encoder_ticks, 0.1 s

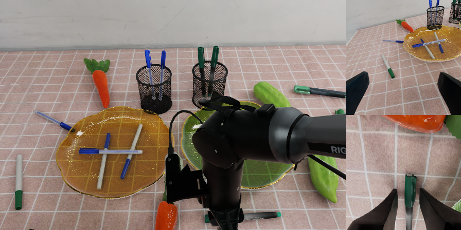R joints 47 112 -72 -4 56 -44, 247 -51 19, -1 -10 -100, 100 6 -1, 30. L joints -5 0 0 2 24 8, 177 286 128, 93 -6 -35, -13 -97 -19, 100. Camera 6 26 517, 71 1 -70, -1 -100 -3
2588,3318,1234,2000,2690,1545,30,1996,2044,2049,2072,2318,2140,100

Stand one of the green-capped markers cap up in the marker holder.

2588,3318,1234,2000,2690,1545,23,1996,2044,2049,2072,2318,2140,100
